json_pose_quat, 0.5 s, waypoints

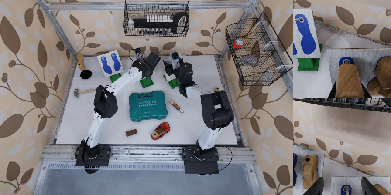R 514 -135 230, 90 43 -9, 43 -90 9, 57. L 513 50 187, 74 33 -59, 41 -91 -1, 29. Camera -122 -27 947, 47 3 -88, 1 -100 -2
{"right": {"position": [0.514, -0.135, 0.230], "rotation": [0.118, -0.711, -0.193, -0.665], "gripper": 0.057}, "left": {"position": [0.513, 0.050, 0.187], "rotation": [0.097, -0.872, -0.185, -0.444], "gripper": 0.029}}

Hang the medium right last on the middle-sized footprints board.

{"right": {"position": [0.513, -0.134, 0.230], "rotation": [0.120, -0.710, -0.193, -0.667], "gripper": 0.058}, "left": {"position": [0.516, 0.051, 0.178], "rotation": [0.090, -0.874, -0.184, -0.440], "gripper": 0.000}}
